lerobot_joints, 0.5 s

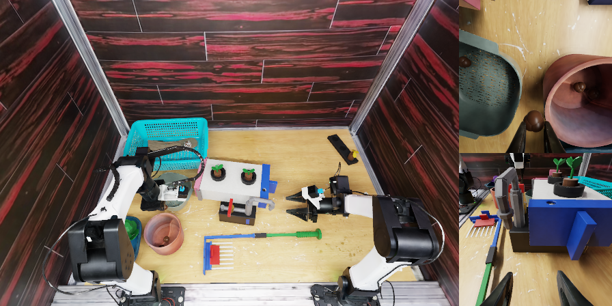R joints -5 96 38 -13 -78 -71, 275 -158 98, 13 97 -20, 99 -14 0, 45. L joints 3 88 70 -71 8 90, 269 293 118, 3 -13 -99, -100 -4 -2, 20. Camera -117 52 882, 63 0 -78, -1 -100 -1
{"right_j1.pos": -4.6, "right_j2.pos": 95.7, "right_j3.pos": 37.8, "right_j4.pos": -12.8, "right_j5.pos": -78.4, "right_j6.pos": -70.6, "right_grip.pos": 47, "left_j1.pos": 2.5, "left_j2.pos": 88.2, "left_j3.pos": 70.1, "left_j4.pos": -70.6, "left_j5.pos": 8.0, "left_j6.pos": 90.4, "left_grip.pos": 21}

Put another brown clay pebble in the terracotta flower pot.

{"right_j1.pos": -4.6, "right_j2.pos": 95.7, "right_j3.pos": 37.8, "right_j4.pos": -12.8, "right_j5.pos": -78.4, "right_j6.pos": -70.6, "right_grip.pos": 48, "left_j1.pos": -5.9, "left_j2.pos": 72.8, "left_j3.pos": 54.9, "left_j4.pos": -71.9, "left_j5.pos": -0.1, "left_j6.pos": 89.8, "left_grip.pos": 9}
